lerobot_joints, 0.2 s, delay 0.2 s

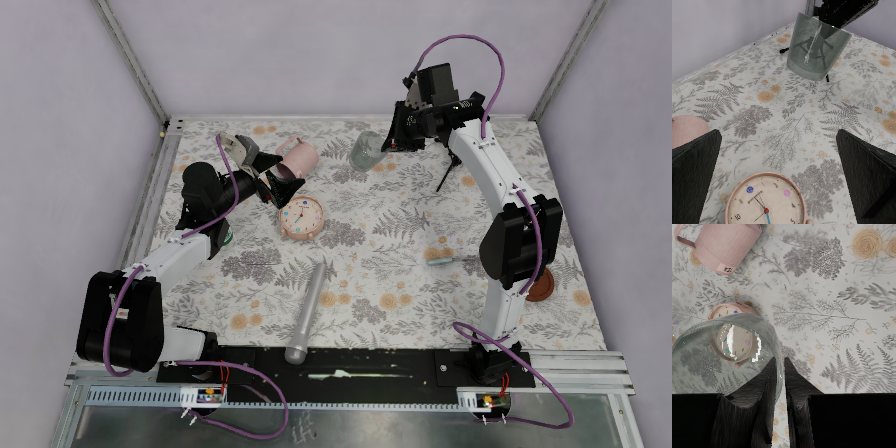R joints 17 111 110 -46 -18 23, 449 -96 224, 52 49 -70, 18 -86 -47, 5. L joints -10 77 39 41 40 -7, 364 122 246, 63 -77 4, -77 -63 8, 85. Camera -183 -4 945, 51 3 -86, 2 -100 -2
{"right_j1.pos": 17.3, "right_j2.pos": 111.1, "right_j3.pos": 109.5, "right_j4.pos": -46.4, "right_j5.pos": -18.2, "right_j6.pos": 22.7, "right_grip.pos": 6, "left_j1.pos": -10.3, "left_j2.pos": 76.5, "left_j3.pos": 39.1, "left_j4.pos": 40.8, "left_j5.pos": 40.4, "left_j6.pos": -7.4, "left_grip.pos": 100}

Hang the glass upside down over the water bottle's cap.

{"right_j1.pos": 17.1, "right_j2.pos": 108.7, "right_j3.pos": 110.5, "right_j4.pos": -45.9, "right_j5.pos": -20.8, "right_j6.pos": 23.2, "right_grip.pos": 0, "left_j1.pos": -13.3, "left_j2.pos": 99.7, "left_j3.pos": 50.0, "left_j4.pos": 64.6, "left_j5.pos": 56.0, "left_j6.pos": -0.9, "left_grip.pos": 100}
